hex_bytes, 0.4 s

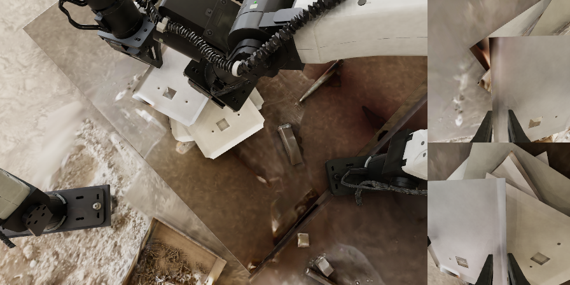R -12 433 194, -24 96 18, 81 29 -51, 16. L -122 440 259, 26 95 -16, 84 -30 -46, 17. Camera 516, -1 98 21, 100 1 0

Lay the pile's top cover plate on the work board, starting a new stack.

87858D91B8047AC712D5B8175827007F383F733D4A
